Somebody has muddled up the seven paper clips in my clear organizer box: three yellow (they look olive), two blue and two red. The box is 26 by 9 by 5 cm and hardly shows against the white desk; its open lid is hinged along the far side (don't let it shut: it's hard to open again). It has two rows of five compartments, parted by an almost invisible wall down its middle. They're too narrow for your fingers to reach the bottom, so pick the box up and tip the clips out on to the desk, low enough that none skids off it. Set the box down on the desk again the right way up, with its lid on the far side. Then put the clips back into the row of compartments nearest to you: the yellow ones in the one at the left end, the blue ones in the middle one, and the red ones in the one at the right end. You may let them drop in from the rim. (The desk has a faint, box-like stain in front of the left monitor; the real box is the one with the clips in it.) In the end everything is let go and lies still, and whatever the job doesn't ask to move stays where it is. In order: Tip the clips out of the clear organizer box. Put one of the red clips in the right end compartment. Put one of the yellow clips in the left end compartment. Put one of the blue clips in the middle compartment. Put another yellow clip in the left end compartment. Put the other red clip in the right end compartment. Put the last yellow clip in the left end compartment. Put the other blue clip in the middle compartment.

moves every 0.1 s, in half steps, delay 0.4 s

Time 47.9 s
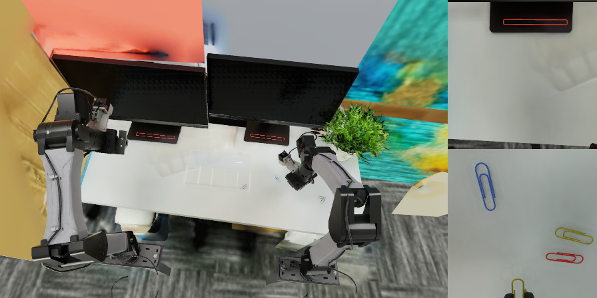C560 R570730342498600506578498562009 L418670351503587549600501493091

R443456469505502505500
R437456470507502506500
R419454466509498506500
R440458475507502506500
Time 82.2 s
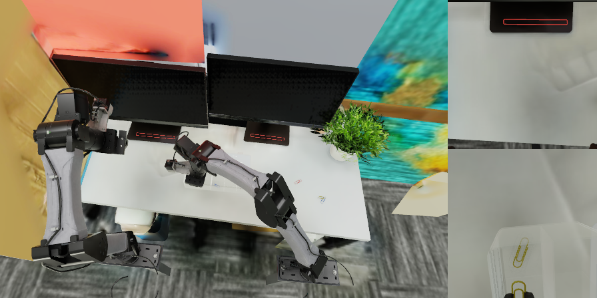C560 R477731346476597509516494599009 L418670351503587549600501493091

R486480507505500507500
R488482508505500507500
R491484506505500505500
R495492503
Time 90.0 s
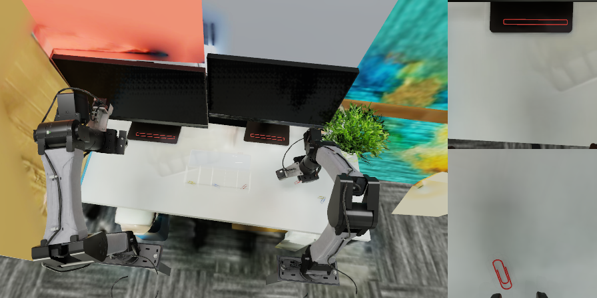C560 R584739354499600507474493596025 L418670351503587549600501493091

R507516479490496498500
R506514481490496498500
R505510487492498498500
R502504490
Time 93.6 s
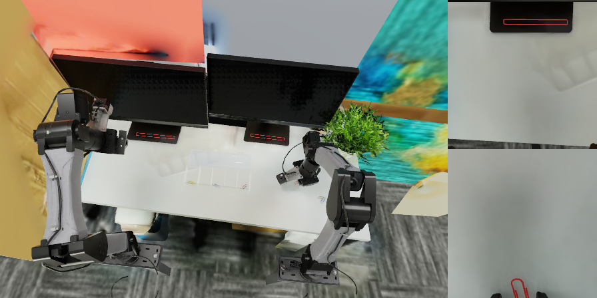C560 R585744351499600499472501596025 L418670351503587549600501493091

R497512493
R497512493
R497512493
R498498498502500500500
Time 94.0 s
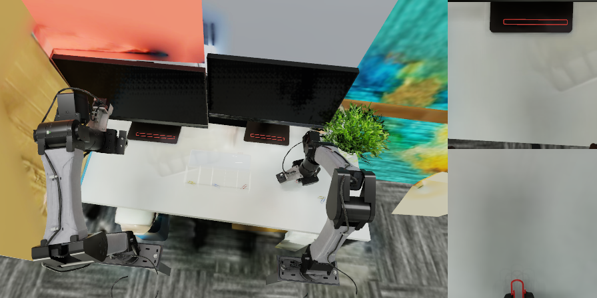C560 R585744352499600499472501596008 L418670351503587549600501493091

R499482504508500500500
R476446499507506504500
R454408496507512506500
R421382489506520511500
R392362489509528516500
R415388486509524516500
R421416477504526517500
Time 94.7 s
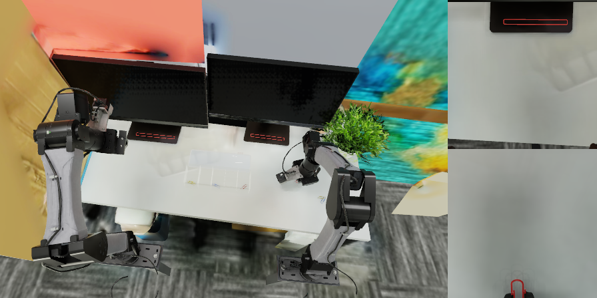C560 R582741351499600498474502597008 L418670351503587549600501493091

R422436473503528517500
R409436476504528517500
R421436485509522516500
R421436489510524519500
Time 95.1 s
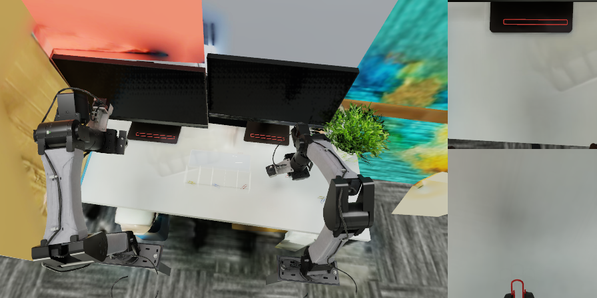C560 R570730350495600500483499598009 L418670351503587549600501493091

R418440491510526519500
R404442490510528519500
R418444493510520519500
R417446495512524521500
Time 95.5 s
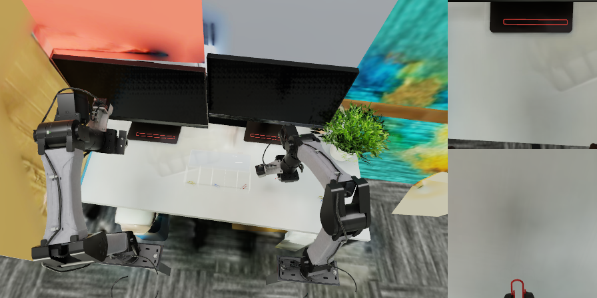C560 R560729348492600498490501599009 L418670351503587549600501493091

R415448496514526521500
R404450498514526521500
R412450502516520522500
R424458510518520522500
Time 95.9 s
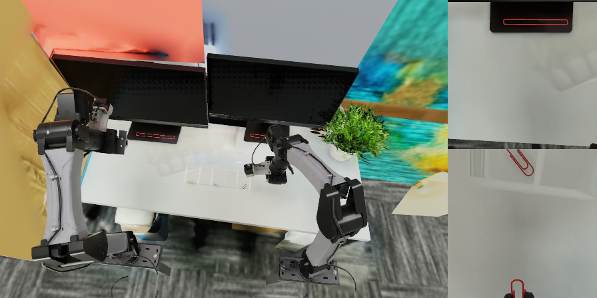C560 R549728345490599498499502600009 L418670351503587549600501493091

R435464519518520522500
R437468519518518522500
R438474513516512522500
R444476513514510519500
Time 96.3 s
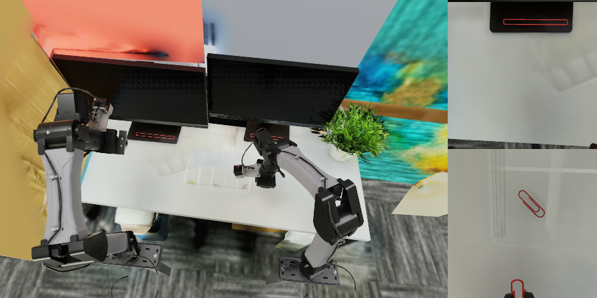C560 R539728341488599498508503600009 L418670351503587549600501493091

R451480510513508517500
R456482507511508517500
R458486505509506516500
R460488506509506516500
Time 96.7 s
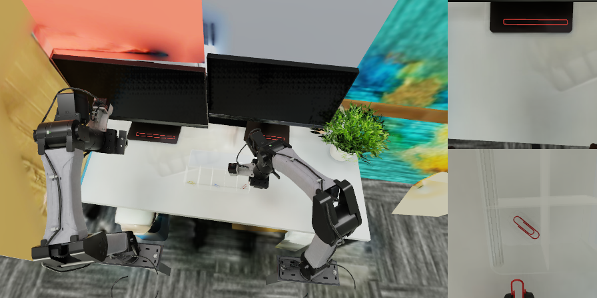C560 R534728342485599502513500599009 L418670351503587549600501493091

R458488505509506516500
R462488506509504514500
R468484507507502514500
R474484509507502514500
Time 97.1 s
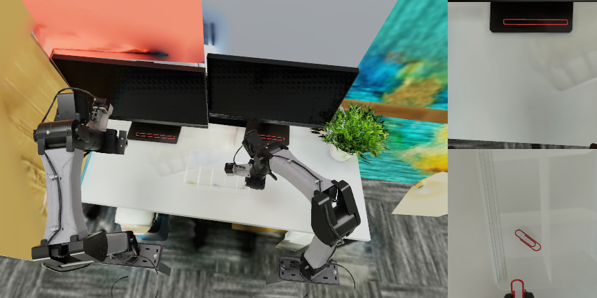C560 R531728342483599503516499599009 L418670351503587549600501493091

R476484507507502514500
R476484507507502514500
R476484507508502512500
R478482508506500511500
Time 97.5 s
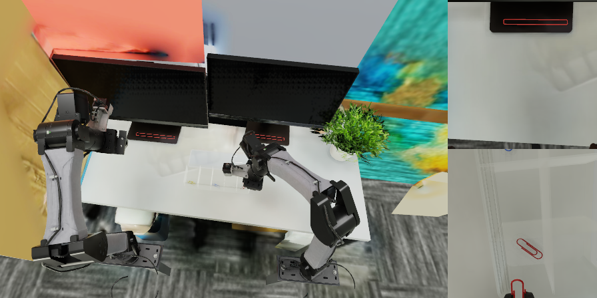C560 R530729341483598504517499599009 L418670351503587549600501493091

R485482505506500509500
R491484504505500507500
R495486503505500503500
R498486502
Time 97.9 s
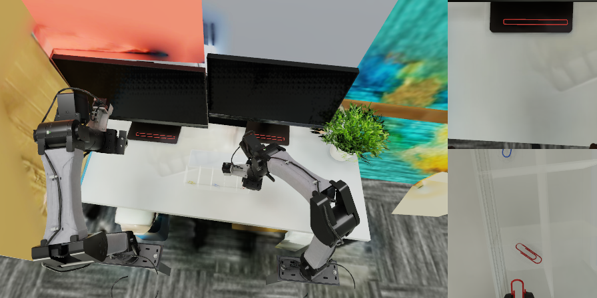C560 R527729342480598505518499598009 L418670351503587549600501493091

R500488500
R502492500
R502496500
hold
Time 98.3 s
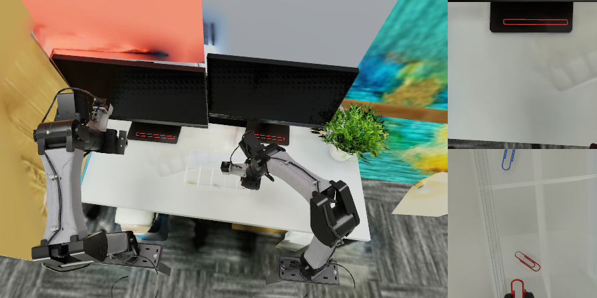C560 R526728342478597506518498598009 L418670351503587549600501493091

hold
hold
hold
hold
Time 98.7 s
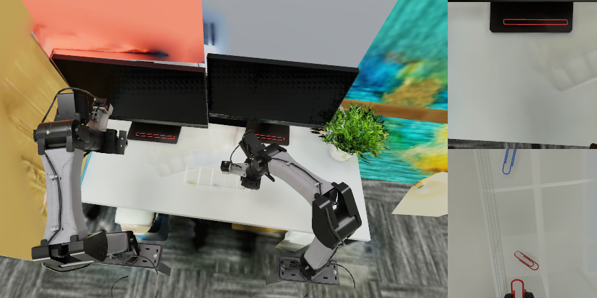C560 R526726342477597507518497598009 L418670351503587549600501493091

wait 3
R504502501
R505506505498502498500
R508512512497502497500
R508518512495502497500
R506526511493502494500
R504528511493502494500
R504528511493502494500
R504520511495502497509
R502514511497502497509
R502512511498502498507
R504512511
R504514511
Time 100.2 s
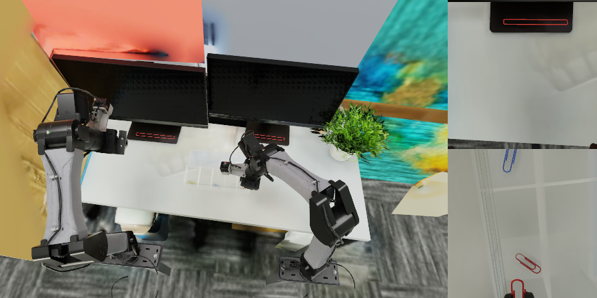C560 R526729342478597505518499598013 L418670351503587549600501493091

R502512511
R502490509504502501500
R503466507509502504500
R515446505509502504500
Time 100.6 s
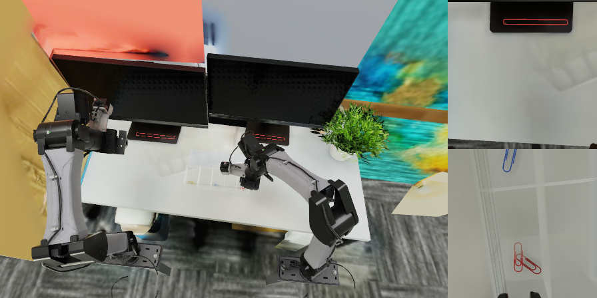C560 R526730343479598504518499598017 L418670351503587549600501493091

R528430502509502504500
R558430498508502500500
R583442487505502497500
R578462478501498494500
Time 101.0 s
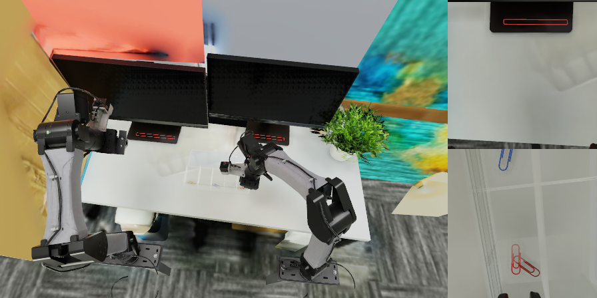C560 R527729344479598505519499598017 L418670351503587549600501493091

R584482469498496491500
R588498460494494489500
R599502458493496486500
R577498463496496489500
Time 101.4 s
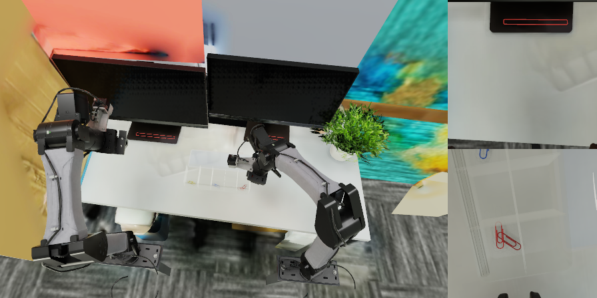C560 R535721347478597511524494597017 L418670351503587549600501493091

R575496465496494491505
R580498462496492491505
R594500461494494489500
R576498461496494491500
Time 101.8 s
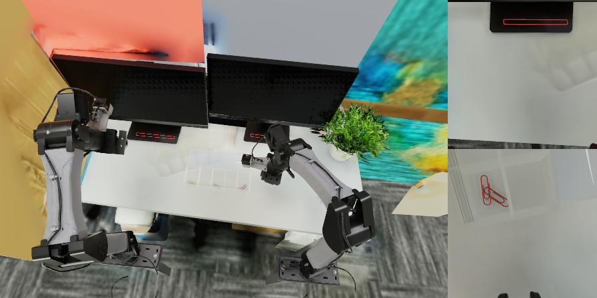C560 R549721346483598511527494596018 L418670351503587549600501493091

R572498460496492491500
R574498461496492491500
R589500458494494491500
R572500460494494491500
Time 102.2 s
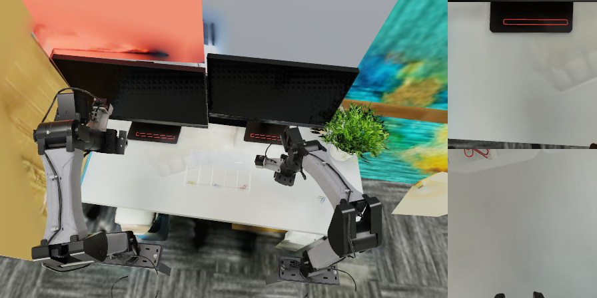C560 R561722345487599511530494595021 L418670351503587549600501493091

R568504459494492491505
R568510457494492491505
R581512456492492490500
R565508463493492492500
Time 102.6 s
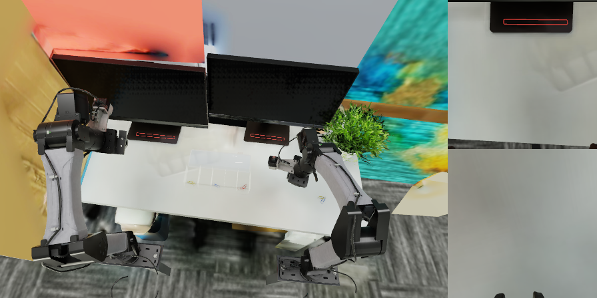C560 R574722344491599511532492595022 L418670351503587549600501493091

R559518465496492491500
R559530465496492491500
R564540469496492491500
R557530482500494492500
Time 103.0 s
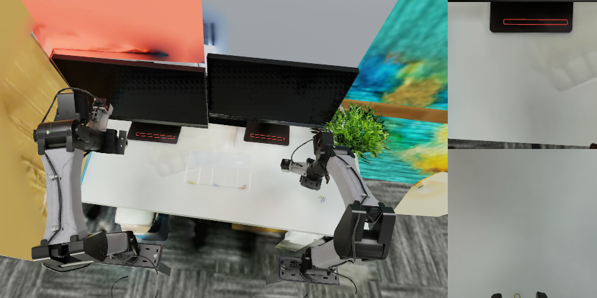C560 R586724342494599510533493594025 L418670351503587549600501493091

R541536490502492492500
R527542489499490494500
R521548486497492495500
R519544488497492497500
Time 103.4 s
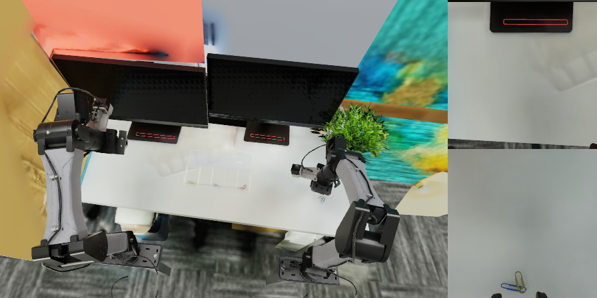C560 R595728338498600507534494594025 L418670351503587549600501493091

R516536491498494498500
R512532490498494498500
R509530488498494498500
R507530487498494498500
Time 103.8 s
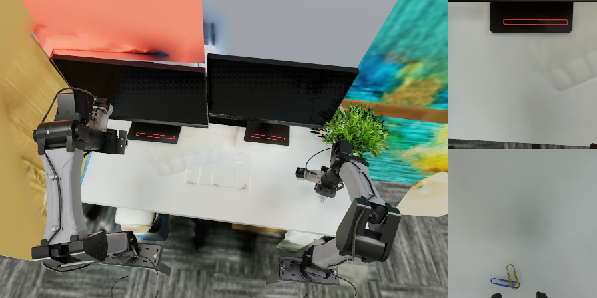C560 R600733338500600508533493594025 L418670351503587549600501493091

R509530486496494499500
R509528486496496499500
R505524485496496499500
R499518484496494499500
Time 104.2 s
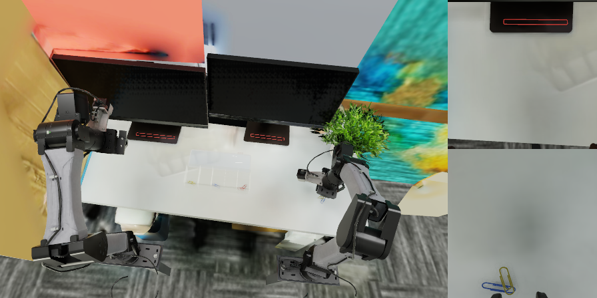C560 R601735338501600509533492594025 L418670351503587549600501493091

R497514485496494499500
R497514483496494499500
R497514483496494499500
R496514483496494499500
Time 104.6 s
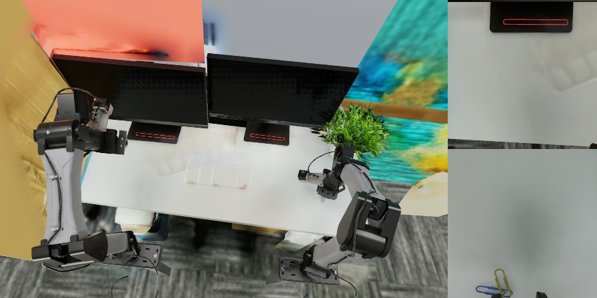C560 R603737339502600509533491594025 L418670351503587549600501493091

R497510485
R499504494
hold
hold
